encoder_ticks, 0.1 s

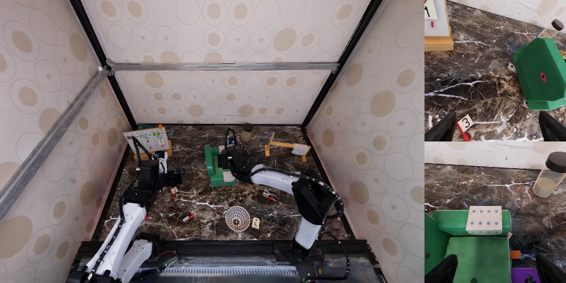R joints 43 105 68 -3 30 24, 409 -33 121, 81 9 -58, 10 -99 -1, 87. L joints -9 52 36 -23 11 -16, 287 228 175, 74 -31 -60, -12 -93 34, 95. Camera -123 63 884, 64 -1 -77, -1 -100 1
2537,3243,2816,2009,2384,2321,87,1945,2635,2463,1788,2176,1865,95

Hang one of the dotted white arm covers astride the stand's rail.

2566,3269,2872,1973,2418,2330,88,1945,2635,2463,1788,2176,1865,95
